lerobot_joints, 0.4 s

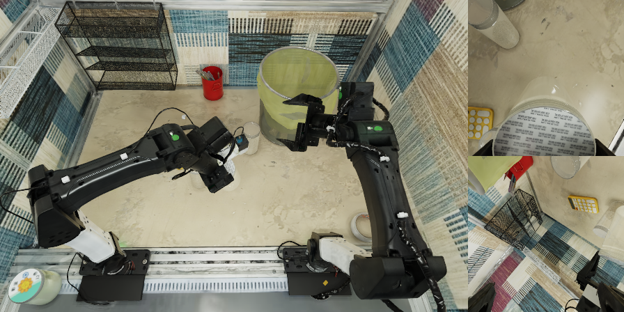R joints 1 65 74 -50 -43 102, 292 -187 321, 53 68 -50, -77 15 -62, 94. L joints -59 93 88 -61 -5 6, 214 -13 203, 28 -31 -91, -88 -47 -11, 86. Camera -129 -45 842, 52 -1 -85, -1 -100 1
{"right_j1.pos": 1.3, "right_j2.pos": 65.5, "right_j3.pos": 73.8, "right_j4.pos": -50.3, "right_j5.pos": -42.7, "right_j6.pos": 102.4, "right_grip.pos": 100, "left_j1.pos": -58.6, "left_j2.pos": 92.7, "left_j3.pos": 87.8, "left_j4.pos": -60.5, "left_j5.pos": -5.1, "left_j6.pos": 5.7, "left_grip.pos": 91}

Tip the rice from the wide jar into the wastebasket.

{"right_j1.pos": 1.0, "right_j2.pos": 64.4, "right_j3.pos": 74.0, "right_j4.pos": -48.7, "right_j5.pos": -42.6, "right_j6.pos": 101.7, "right_grip.pos": 100, "left_j1.pos": -59.5, "left_j2.pos": 103.4, "left_j3.pos": 93.7, "left_j4.pos": -68.2, "left_j5.pos": -1.2, "left_j6.pos": 1.3, "left_grip.pos": 48}
